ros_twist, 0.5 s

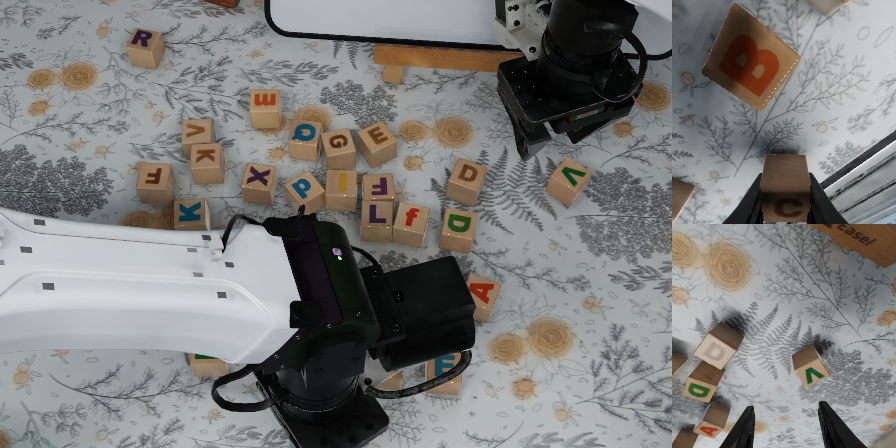R 360 -152 87, -1 -1 -100, 39 -92 1, 47. L 102 40 32, -1 3 -100, -80 -60 -1, 29. Camera -99 -1 724, 49 5 -87, 7 -100 -2

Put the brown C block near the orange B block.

right_twist: {linear: {x: 0.000, y: 0.000, z: 0.000}, angular: {x: 0.00, y: 0.00, z: 0.00}}
right_gripper: {position: 0.048}
left_twist: {linear: {x: 0.087, y: 0.068, z: 0.055}, angular: {x: -0.01, y: 0.00, z: 1.35}}
left_gripper: {position: 0.018}
